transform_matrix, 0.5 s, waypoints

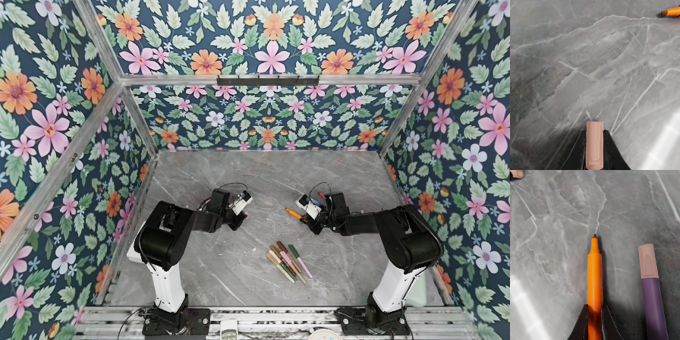R 358 -135 14, 42 56 -72, 79 -62 -2, 14. L 377 112 14, 44 -53 -73, -76 -65 1, 14. Camera -113 57 903, 64 1 -77, 0 -100 -1
right matrix: 0.455 0.787 0.417 0.358 0.554 -0.617 0.559 -0.135 0.697 -0.023 -0.717 0.014; gripper: 0.014
left matrix: 0.479 -0.758 0.442 0.377 -0.544 -0.652 -0.528 0.112 0.688 0.013 -0.725 0.014; gripper: 0.014

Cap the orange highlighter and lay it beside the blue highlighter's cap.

right matrix: 0.304 0.877 0.372 0.349 0.627 -0.478 0.615 -0.119 0.717 0.047 -0.695 0.092; gripper: 0.000
left matrix: 0.403 -0.866 0.295 0.363 -0.584 -0.492 -0.646 0.098 0.705 0.088 -0.704 0.093; gripper: 0.000
